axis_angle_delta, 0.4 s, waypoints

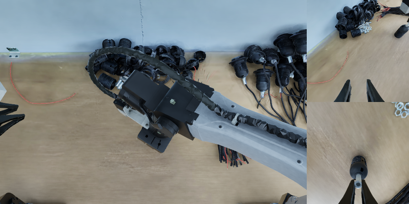R 199 -9 93, 6 17 -98, 86 -52 -4, 12. L 224 298 169, 49 -59 -64, -77 -64 1, 26. Camera 54 -5 687, 35 0 -93, 0 -100 0

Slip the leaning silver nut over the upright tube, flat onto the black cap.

right position: 0.2 0.3 -0.3; rotation: -0.73 0.68 0.00 0.8; gripper: 0.8
left position: 0.0 0.0 0.0; rotation: -0.24 0.97 -0.07 0.1; gripper: 2.6
